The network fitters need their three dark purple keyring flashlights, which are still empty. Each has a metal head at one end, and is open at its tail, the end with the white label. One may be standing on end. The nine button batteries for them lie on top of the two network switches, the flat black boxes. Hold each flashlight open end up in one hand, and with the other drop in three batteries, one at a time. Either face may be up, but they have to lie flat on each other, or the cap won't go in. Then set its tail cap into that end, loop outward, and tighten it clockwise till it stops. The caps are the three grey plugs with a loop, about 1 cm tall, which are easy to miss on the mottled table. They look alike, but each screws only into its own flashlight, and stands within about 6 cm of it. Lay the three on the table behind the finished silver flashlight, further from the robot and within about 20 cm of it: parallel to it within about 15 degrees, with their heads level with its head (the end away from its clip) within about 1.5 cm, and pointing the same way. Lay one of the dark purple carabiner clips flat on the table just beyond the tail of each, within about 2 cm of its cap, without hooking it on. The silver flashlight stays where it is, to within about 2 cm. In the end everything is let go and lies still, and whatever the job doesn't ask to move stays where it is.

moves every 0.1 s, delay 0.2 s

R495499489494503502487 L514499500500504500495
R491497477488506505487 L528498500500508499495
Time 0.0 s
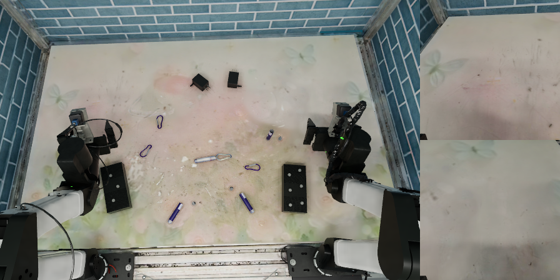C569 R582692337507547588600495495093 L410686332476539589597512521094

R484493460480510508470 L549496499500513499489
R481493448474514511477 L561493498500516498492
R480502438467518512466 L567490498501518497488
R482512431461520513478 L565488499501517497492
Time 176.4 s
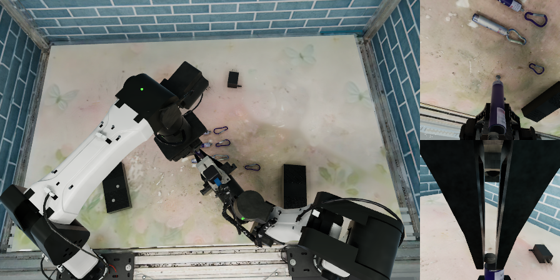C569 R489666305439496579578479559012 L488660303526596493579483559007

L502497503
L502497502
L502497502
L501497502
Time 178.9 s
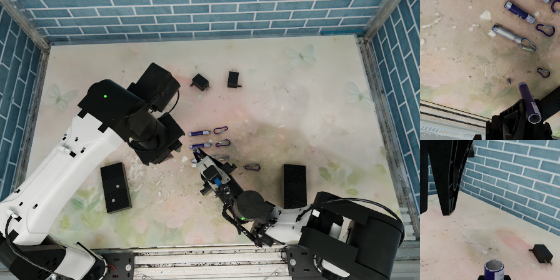C569 R489666305439496579578479559012 L474656300526597498577481561017

L439540484500504512500
L445548488501505511500
L453556492502505510500
L459559497503505510500
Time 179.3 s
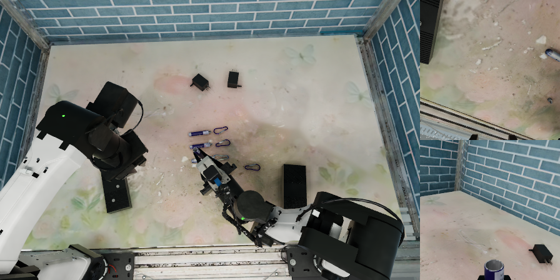C569 R489666305439496579578479559012 L453664293516599497578489562021

L463562500503505509500
L464562502504504509500
L468554503505504508500
L472546504505504507500
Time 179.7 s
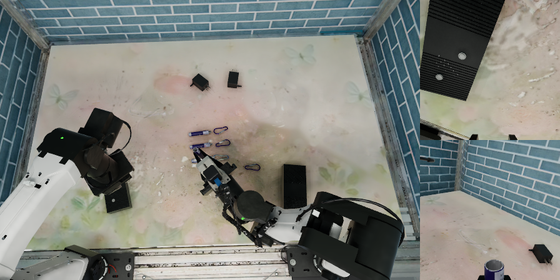C569 R489666305439496579578479559012 L440682288508600495579497561021

L482528507505504505500
L489516507504503504500
L494508505503503503500
L495507500500502503500
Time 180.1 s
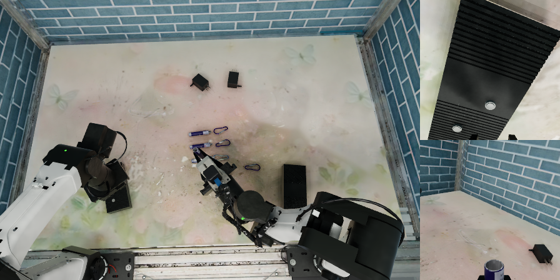C569 R489666305439496579578479559012 L433694288503600498580499560021

L494507497499501503500
L494507495498501503500
L495506495498501503500
L497504497
